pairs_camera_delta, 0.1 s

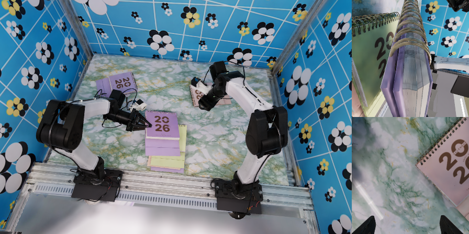R 141 -70 914, -26 27 93, 61 -70 37, 70. L -121 41 848, 93 34 15, 32 -51 -80, 15. Camera 883, 3 -50 -87

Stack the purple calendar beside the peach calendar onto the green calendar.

R: position x=+0 y=+0 z=+4 rotation rx=-0.1 ry=+0.3 rz=+0.6 | L: position x=+13 y=+17 z=-6 rotation rx=+0.2 ry=+4.1 rz=+3.1 grip=-15
